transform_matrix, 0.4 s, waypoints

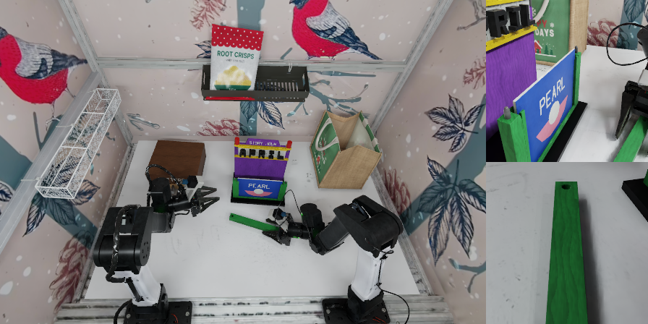R 284 -52 17, 30 86 -42, 94 -33 0, 48. L 344 144 156, 30 -95 -10, -95 -31 3, 35. Camera -128 72 919, 63 -3 -78, -2 -100 2
right matrix: 0.136 0.944 0.301 0.284 0.392 -0.330 0.858 -0.052 0.910 0.001 -0.415 0.017; gripper: 0.048
left matrix: 0.058 -0.952 0.302 0.344 -0.082 -0.306 -0.949 0.144 0.995 0.030 -0.096 0.156; gripper: 0.035

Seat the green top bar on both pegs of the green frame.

right matrix: 0.142 0.945 0.295 0.282 0.396 -0.328 0.858 -0.052 0.907 -0.005 -0.421 0.016; gripper: 0.008
left matrix: 0.060 -0.951 0.303 0.344 -0.083 -0.308 -0.948 0.144 0.995 0.032 -0.097 0.156
